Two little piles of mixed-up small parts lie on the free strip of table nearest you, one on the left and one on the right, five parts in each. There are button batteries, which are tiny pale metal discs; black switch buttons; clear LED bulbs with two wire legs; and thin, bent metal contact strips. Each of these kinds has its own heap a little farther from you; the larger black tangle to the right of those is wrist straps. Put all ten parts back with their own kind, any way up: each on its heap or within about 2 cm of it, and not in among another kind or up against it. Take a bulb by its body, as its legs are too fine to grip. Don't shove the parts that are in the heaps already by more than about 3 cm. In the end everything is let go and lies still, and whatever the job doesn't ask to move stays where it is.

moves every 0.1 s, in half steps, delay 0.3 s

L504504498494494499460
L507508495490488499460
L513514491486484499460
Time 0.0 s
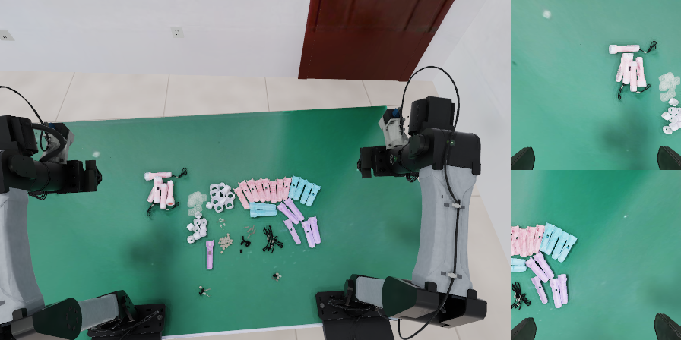C558 R571650345495590544600503505092 L393649335495588548600500509092

L517512490488480499470
L530524481490478499481
L541538472488476499495
L533534473492480499500
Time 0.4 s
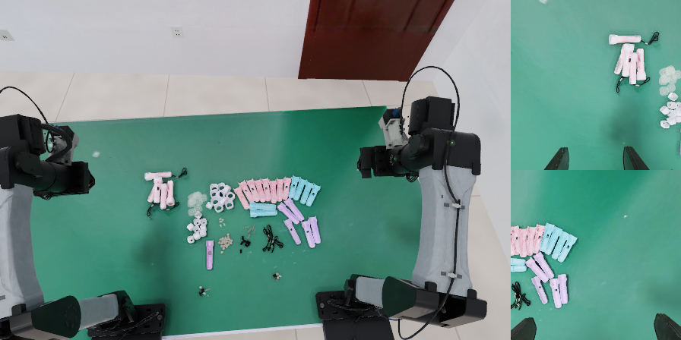C558 R571650345495590544600503505092 L395652333495592540599499513028

L533528469496478500500
L539532465498480500500
L547540464498480500500
L547544464496478500500
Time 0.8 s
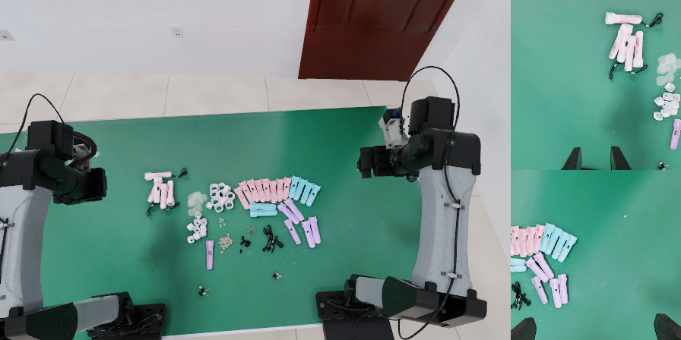C558 R571650345495590544600503505092 L402659330494595531598500520024

L547544464496476498500
L547544468496476498500
L547544468498476498500
L549546468498474498500
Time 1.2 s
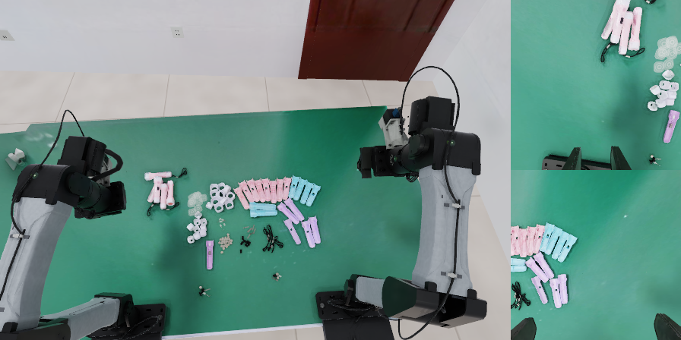C558 R571650345495590544600503505092 L412668323493597525597501525024

L547546466498474498500
L547546466498474496500
L549546468498474496500
L549544468498476496500
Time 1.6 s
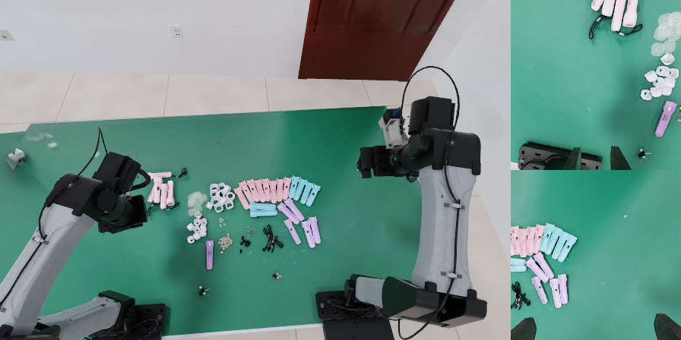C558 R571650345495590544600503505092 L422677317492598519595502531024

L549546468496476496500
L551550467496474496500
L553554467494476495500
L553556465490474495500
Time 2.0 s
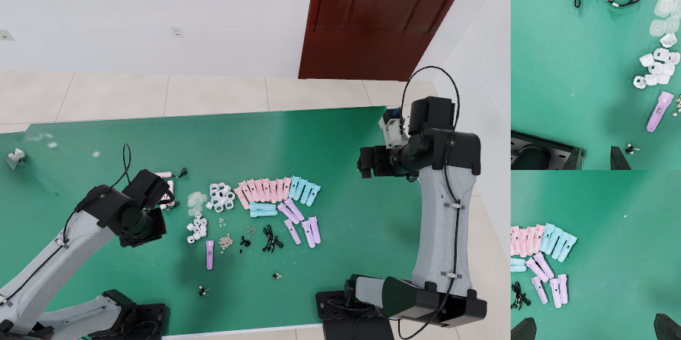C558 R571650345495590544600503505092 L431685311493599515593501537024

L549552466491476493500
L545544470491478493500
L530530477492482495500
L526526480492482495500
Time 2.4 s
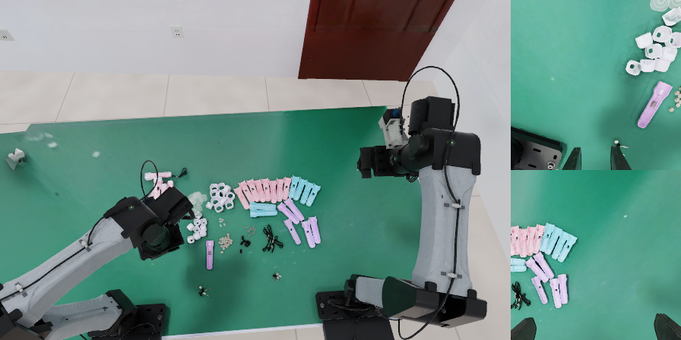C558 R571650345495590544600503505092 L440694306493599511590501544024

L524524482494484495500
L524524482492486495500
L520520484492488495500
L517518486494490495500
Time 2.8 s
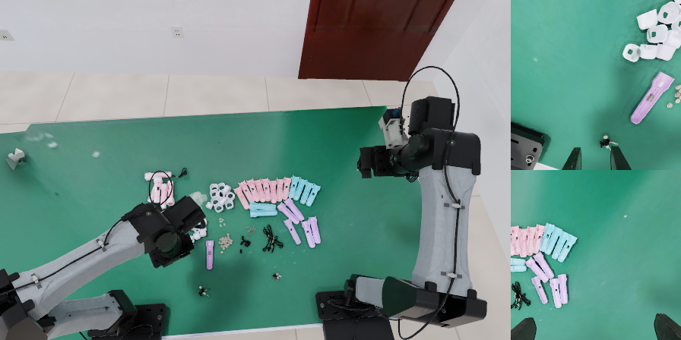C558 R571650345495590544600503505092 L444698304495600507586501551024

L513512489496494498500
L511512489494492497500
L513514489492490495500
L515516487493490493500
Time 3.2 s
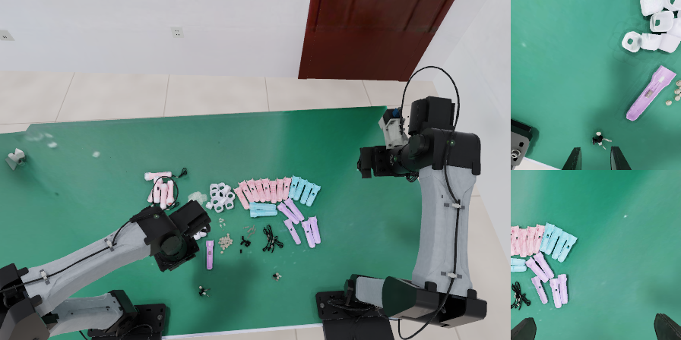C558 R571650345495590544600503505092 L447701302496600505584501554024

L513516487492490495500
L509510489492494497500
L507508493494496497500
L505504494
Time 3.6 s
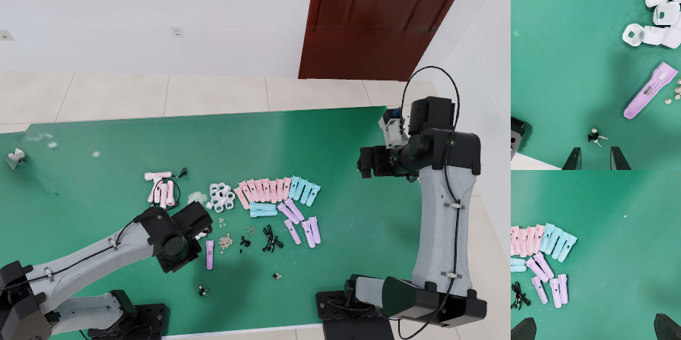C558 R571650345495590544600503505092 L449702301498600502581500558024

L502504496
L502504496
L502504496
hold
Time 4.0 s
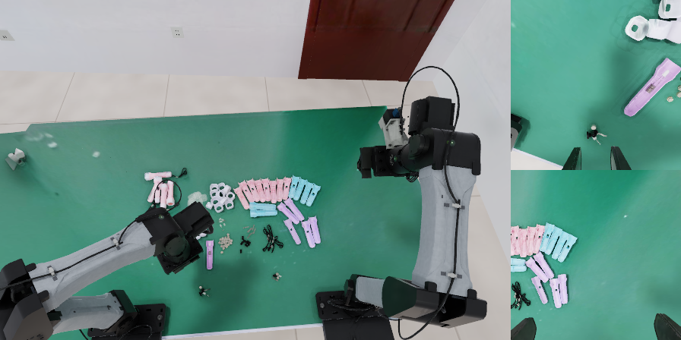C558 R571650345495590544600503505092 L449703300499600500581501559024

hold
hold
hold
hold
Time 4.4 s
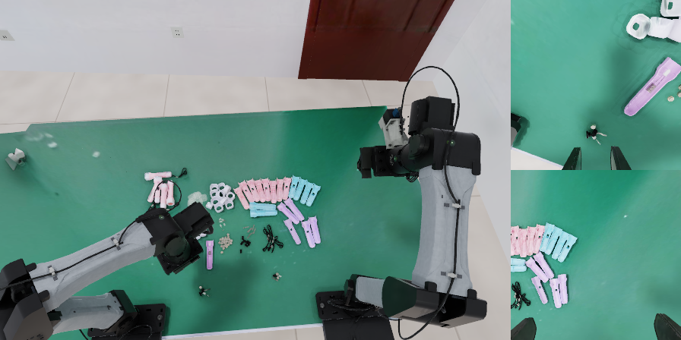C558 R571650345495590544600503505092 L449703300500600499580501560024

L502504496502502500490
L505506494502502498490
L507514487502502498495
L510518481502500496500
L515530469502500496500
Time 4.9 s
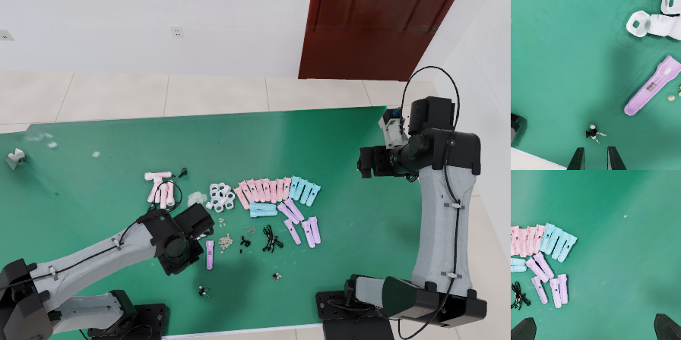C558 R571650345495590544600503505092 L450704300500600499581500559014

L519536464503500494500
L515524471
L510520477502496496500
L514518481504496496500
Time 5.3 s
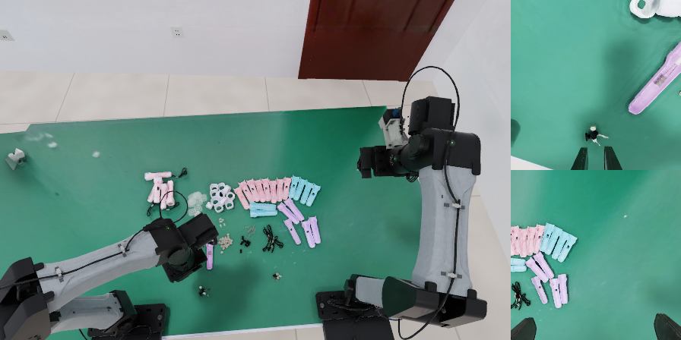C558 R571650345495590544600503505092 L453710295501600500583499556014

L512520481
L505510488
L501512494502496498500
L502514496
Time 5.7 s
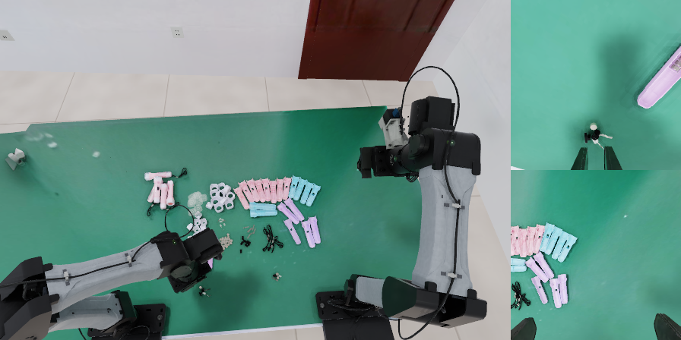C558 R571650345495590544600503505092 L455715291503600501583497556014

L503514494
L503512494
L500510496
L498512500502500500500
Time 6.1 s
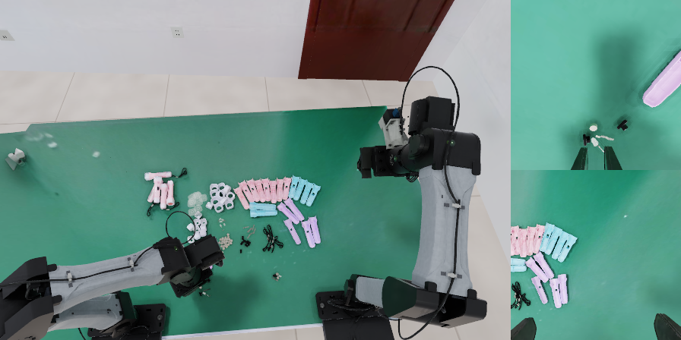C558 R571650345495590544600503505092 L456717289504600502582495557014

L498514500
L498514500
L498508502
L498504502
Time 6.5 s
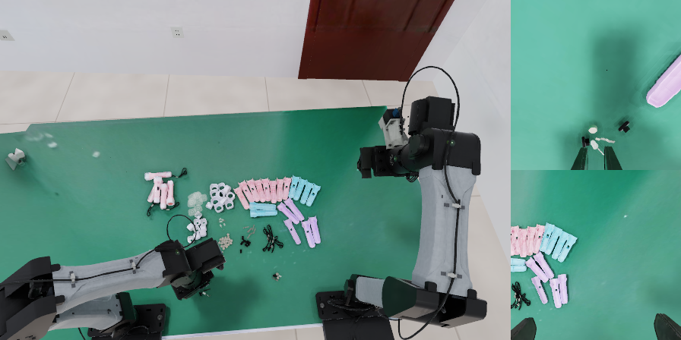C558 R571650345495590544600503505092 L456719289505600502582494557014

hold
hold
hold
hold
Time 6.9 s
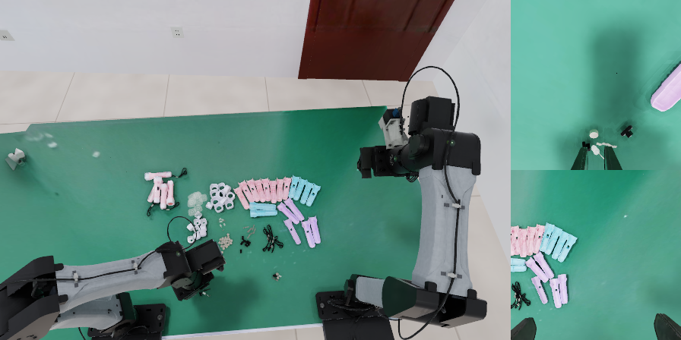C558 R571650345495590544600503505092 L456720288505600502582495557014

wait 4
L498510500500500504500
L498516498497500506500
L496520496495500508500
L496518498495500508500
L498516498497500506500
L500510500
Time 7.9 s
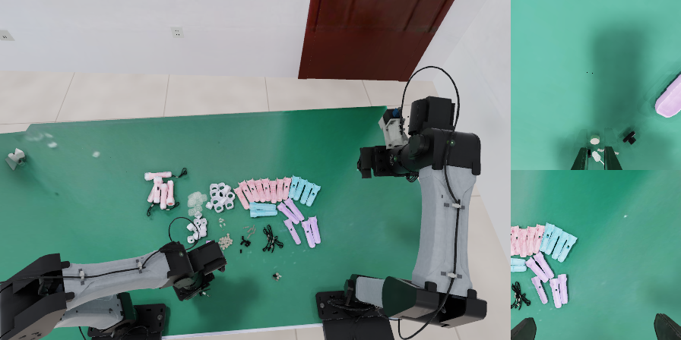C558 R571650345495590544600503505092 L456722288502600501582498557014

L502508500
L500506500
L498508500498500504500
L498508500
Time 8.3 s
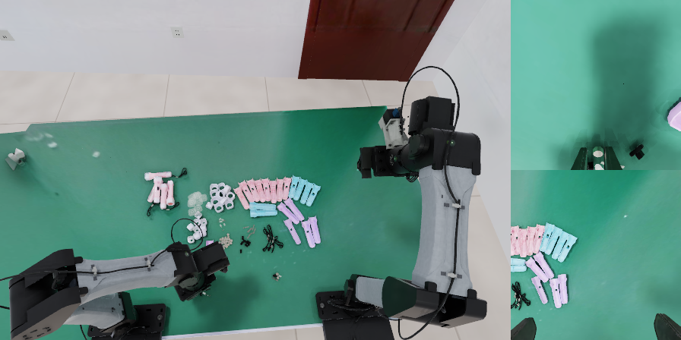C558 R571650345495590544600503505092 L456724288500600500582500557014

L500506500
L500506500
L498506500
L498506500
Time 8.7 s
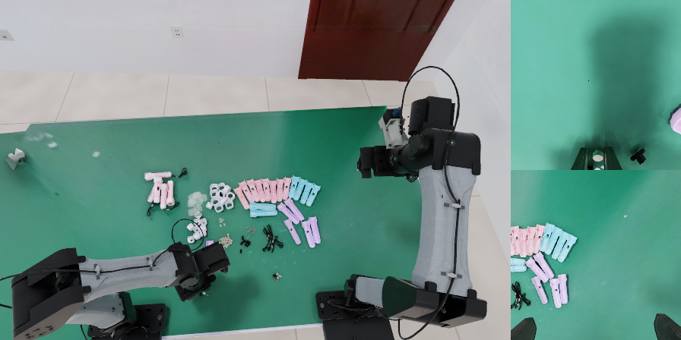C558 R571650345495590544600503505092 L456725288499600500582501557014

L498506500
L498506500
L498506500
L498506500
L498506500
L498506500
L500506500
L498506500
L498506500
L500504500500500502492
L500502500500500500492
L496502498
L494502497
L494502497
L494502497
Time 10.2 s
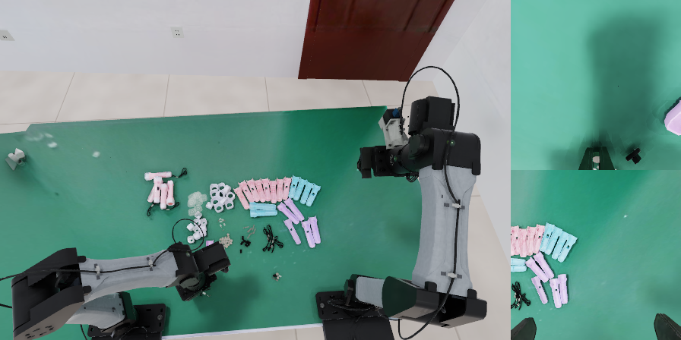C558 R571650345495590544600503505092 L456725289500600501582500557006

L496502498
L496502498
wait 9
L502494500502500496500
L506486503503500492500
L513472507507508487500
L523458514512518479500
L536448527514532477500
L539448536516542479500
L544454546515550485500
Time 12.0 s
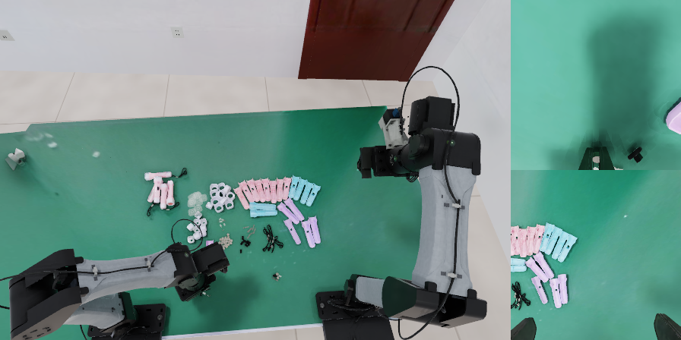C558 R571650345495590544600503505092 L457724289503600502583496555006

L551452559517554486500
L551460561515558491500
L545470560512560497500
L543474560512560499500
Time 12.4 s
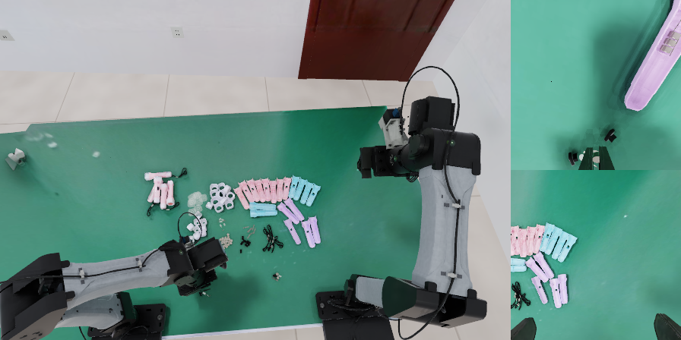C558 R571650345495590544600503505092 L461719293510599506592489537006

L543474560512560499500
L543474558510560499500
L543474560510560501500
L543474560510560499500
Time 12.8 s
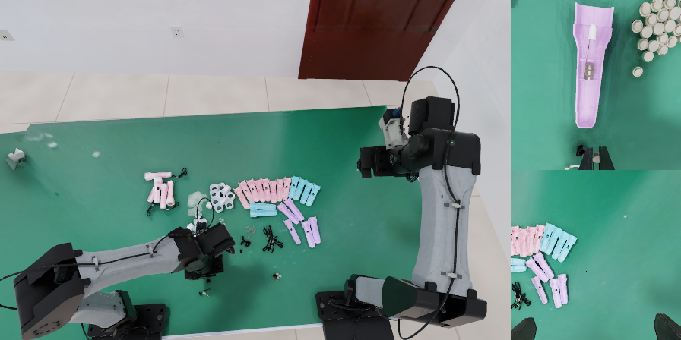C558 R571650345495590544600503505092 L466719301509599506599490510006

L542476562510560499500
L542476562510560499500
L542476562510560499500
L542476562510560499500
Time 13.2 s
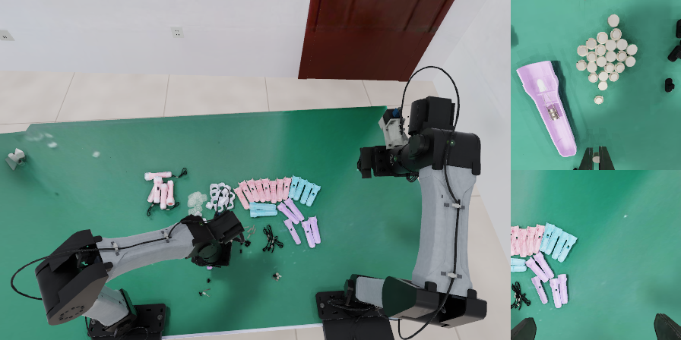C558 R571650345495590544600503505092 L470718308508600505598493483006

L541476562510560499500
L541478562508560499500
L539482562508560499500
L535490559506558501500
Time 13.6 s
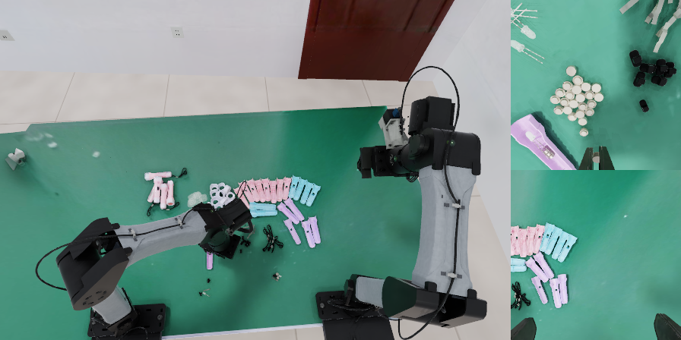C558 R571650345495590544600503505092 L475719315506600504590496456006

L529496551504554502500
L524494540504542500500
L519496532502536498500
L514494527502530498500
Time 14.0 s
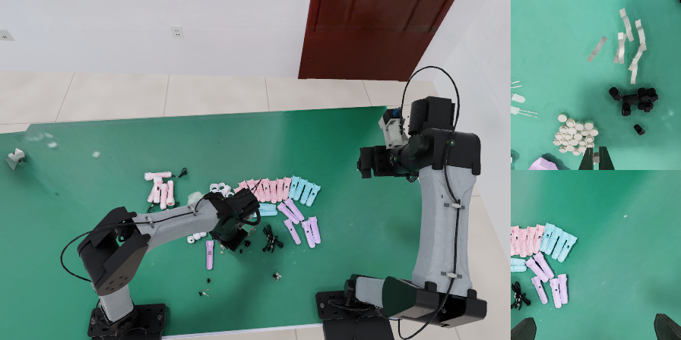C558 R571650345495590544600503505092 L479720321503600502575499434006

L512496525502526498500
L512496523502524498500
L514490521502518496500
L514490521502512496500
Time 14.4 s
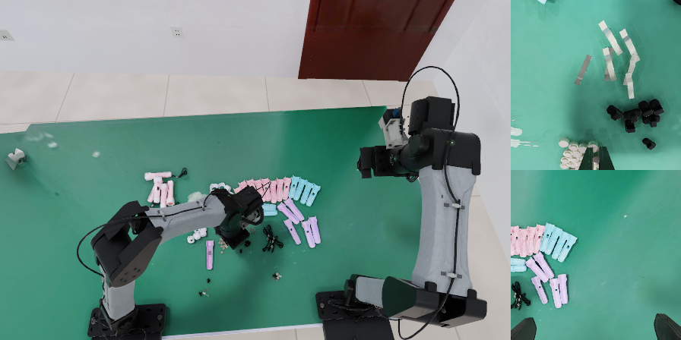C558 R571650345495590544600503505092 L479723322501600499563499423006

L512496519502508496500
L510498519502506496500
L508498517
L508498517
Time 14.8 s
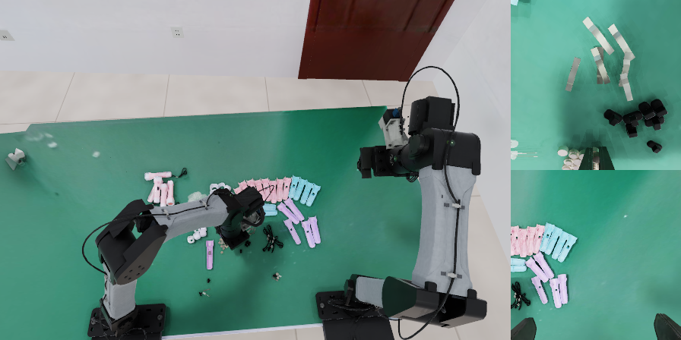C558 R571650345495590544600503505092 L479724322499600498558499419006

L508498517
L508498517
L508498517
L507498515
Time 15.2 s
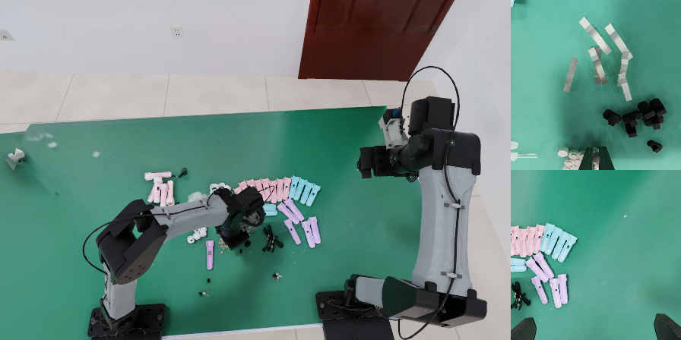C558 R571650345495590544600503505092 L479724322499600498557499418006

L507498513
L505498511
L503498506
L504498504
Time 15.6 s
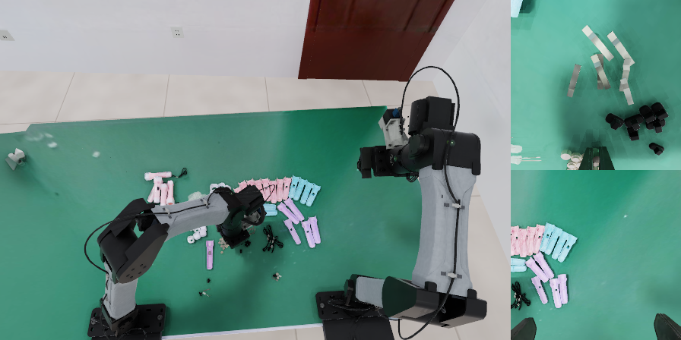C558 R571650345495590544600503505092 L479724323500600498556498417006

hold
hold
hold
hold
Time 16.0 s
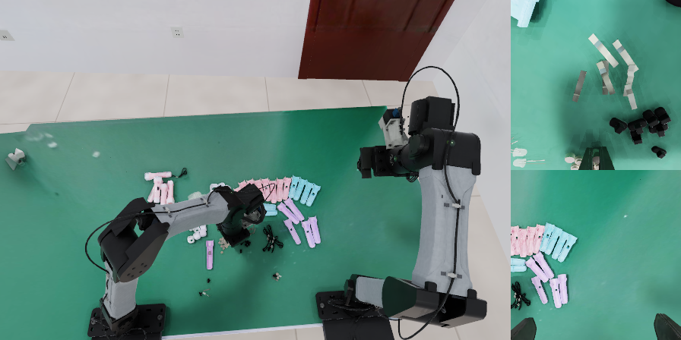C558 R571650345495590544600503505092 L480724324500600499556499417006

hold
L500498498500500500513
L500498500500500500513
L500498498500500502508
L498498498
hold
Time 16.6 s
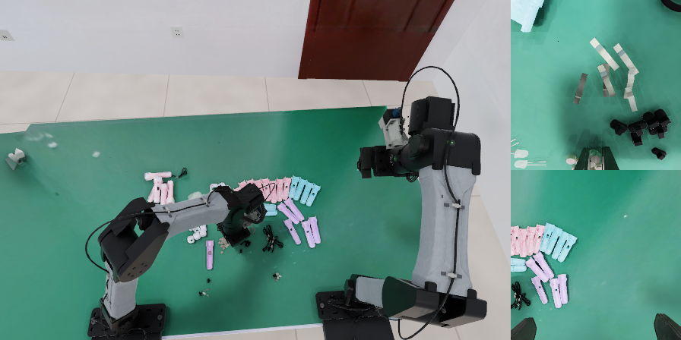C558 R571650345495590544600503505092 L480724324501600499556499417018

L498498496
L500490498500500498500
L504480502502500496500
L503460494509510491500
L501440488513518485500
L484440460513530487500
L473446441513538487500
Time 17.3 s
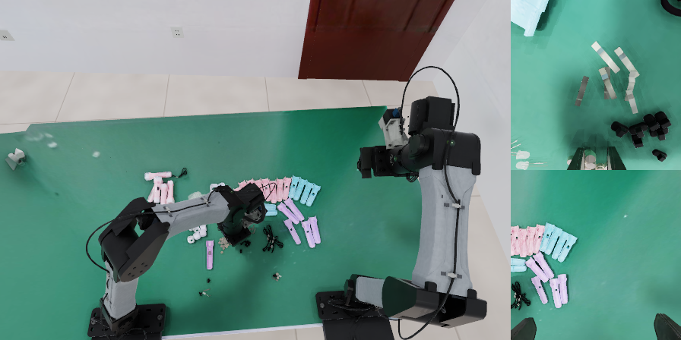C558 R571650345495590544600503505092 L480724325501600499556499417018

L470464433509538493500
L467478427507540495500
L465486424504540496500
L466488431504536496500
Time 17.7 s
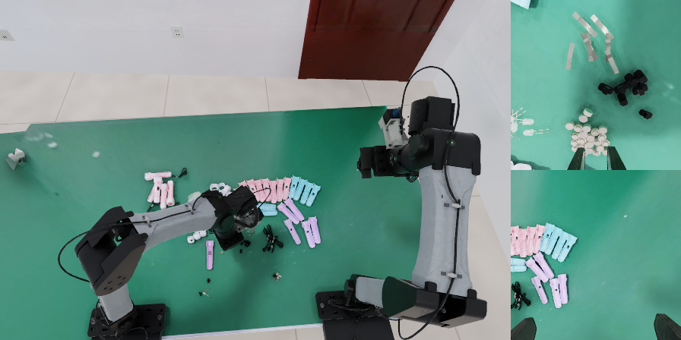C558 R571650345495590544600503505092 L476718318505600504544501410018

L468488431505536494500
L468488433505536494500
L475488445502530496500
L480492454502526496500
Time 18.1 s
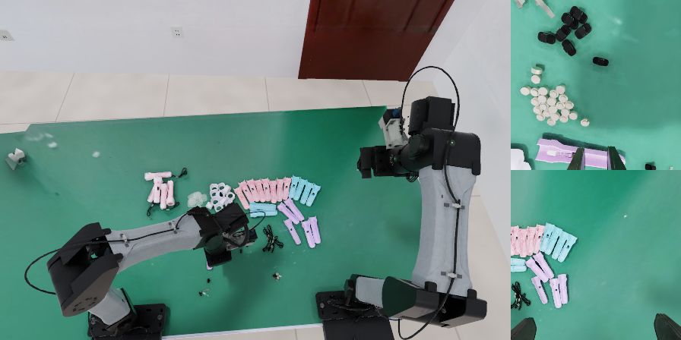C558 R571650345495590544600503505092 L470717307506600504528502404018

L478496454500524496500
L476498452500524498500
L485494466502518496500
L486498473500514496500
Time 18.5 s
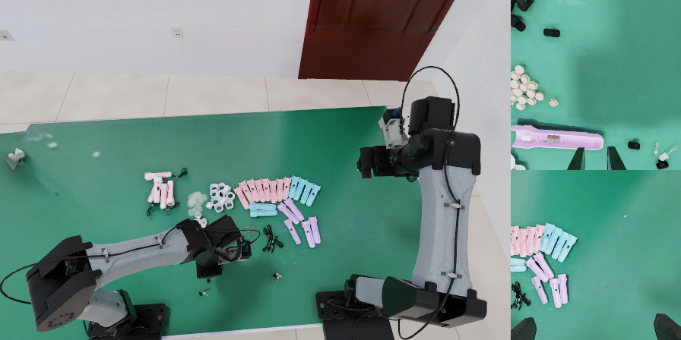C558 R571650345495590544600503505092 L465717300506600503515502401018

L486502473500514498500
L486502473500514498500
L490502473500514498500
L492498479500510496500
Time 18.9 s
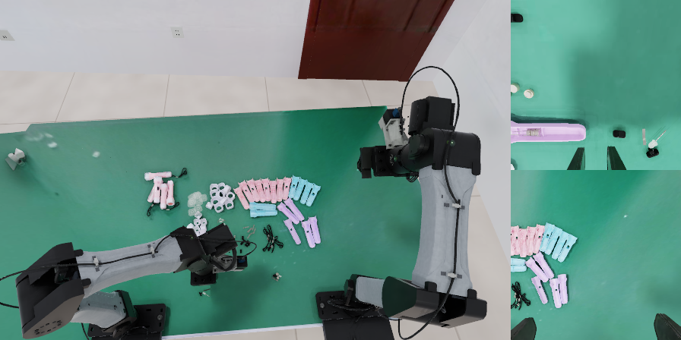C558 R571650345495590544600503505092 L463718296506600503508502400018

L493502483500508498500
L495506486498508498500
L495510486498508500500
L495508486498506500500
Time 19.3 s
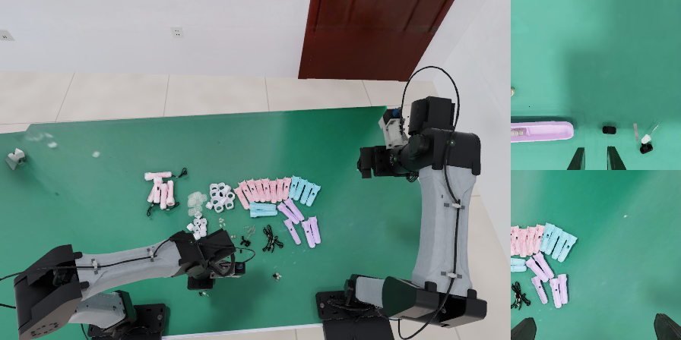C558 R571650345495590544600503505092 L462719294504600502504502400018

L493508485
L493508487
L493508487
L493506487
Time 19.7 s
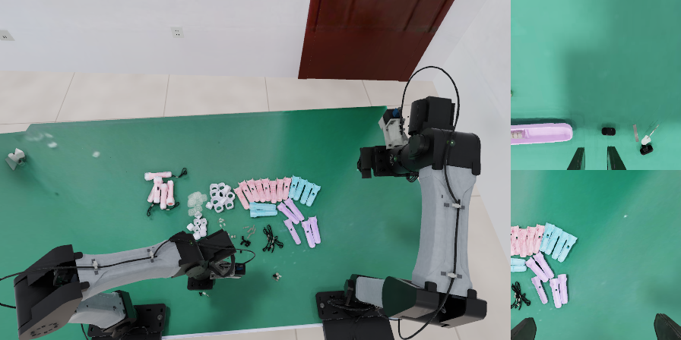C558 R571650345495590544600503505092 L462719294505600502502502400018

L493506487
L497504490
L501500492
L502498496
L502496496
L502496498
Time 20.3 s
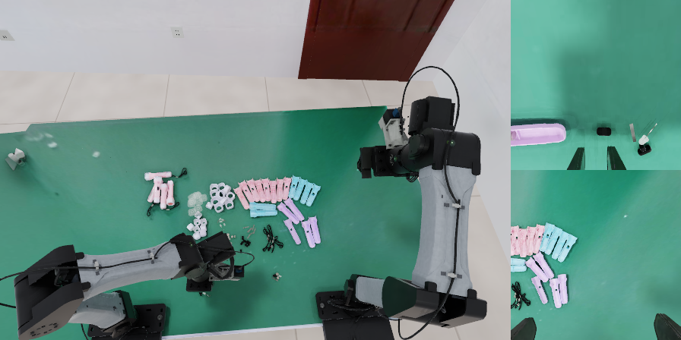C558 R571650345495590544600503505092 L461720293504600502501502400018

L502496498
L502496498
hold
hold
hold
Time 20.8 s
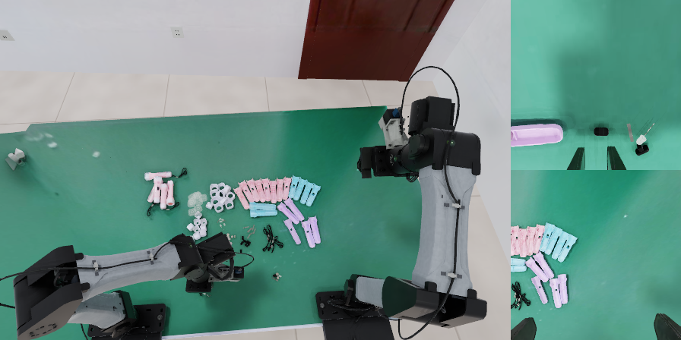C558 R571650345495590544600503505092 L461720292504600501501501400018

hold
L500508498500500504500
L498516496497500506500
L498522496497500508500
L494522497495498508500
L492524497495498510500
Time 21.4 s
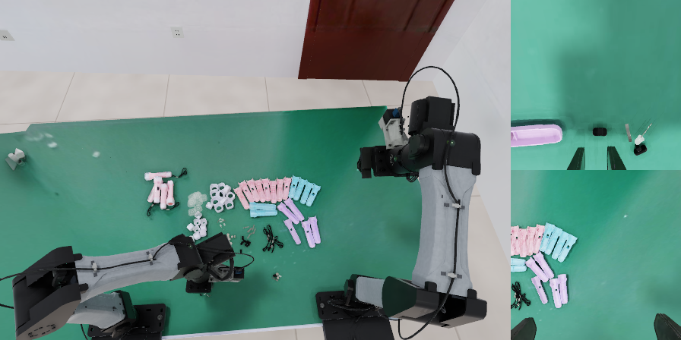C558 R571650345495590544600503505092 L462720292505600501500501400018

L494524497495498510500
L494524497495498510500
L496520498497498508500
L498518500497498506500
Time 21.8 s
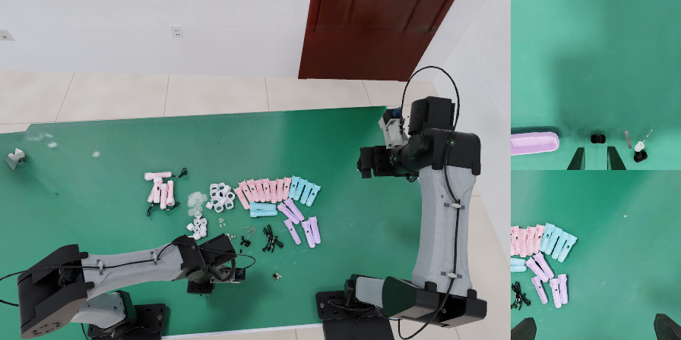C558 R571650345495590544600503505092 L462722292503600500499500400018

L498516500497498506500
L496516500497496506500
L496512500497496506500
L494512499497496506500
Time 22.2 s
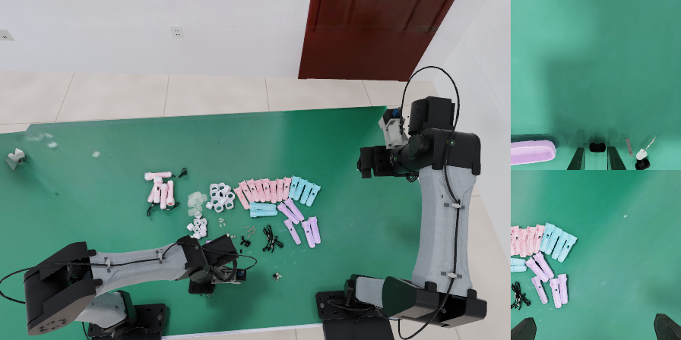C558 R571650345495590544600503505092 L462724291502600499499500400018

L494512499497498506500
L494510499497498506500
L496508500
hold
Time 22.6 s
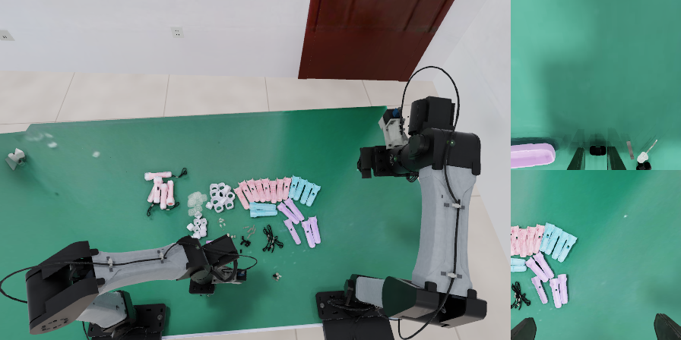C558 R571650345495590544600503505092 L462724291501600499499499400018

hold
hold
L500502502500498500490
L500502502500498500490
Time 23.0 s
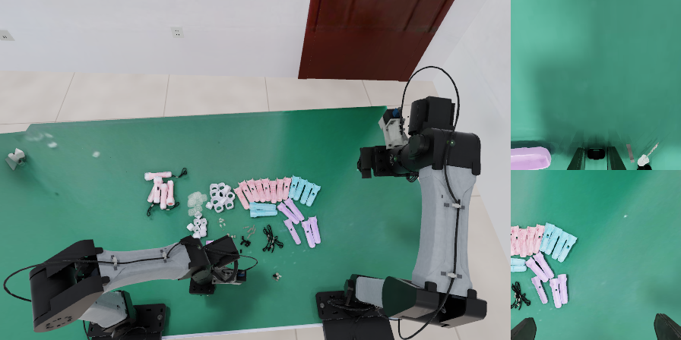C558 R571650345495590544600503505092 L462725291500600498499498400018

L500502500500498500495
hold
hold
hold
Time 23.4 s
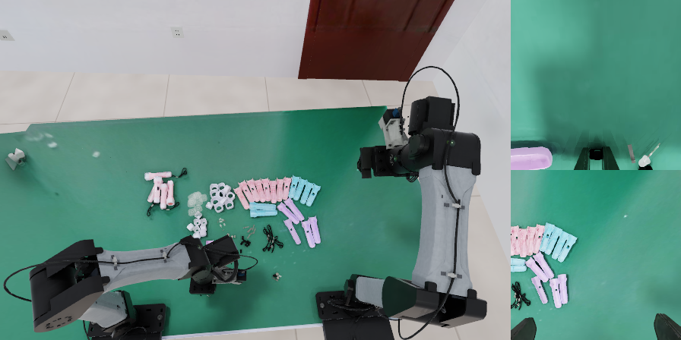C558 R571650345495590544600503505092 L462725291500600499500499400011

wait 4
L502494500500500498500
L506486503503500494500
L515470507507504487500
L525454512510508481500
L545444530512516477500
L562440546514524479500
L566444546514526483500
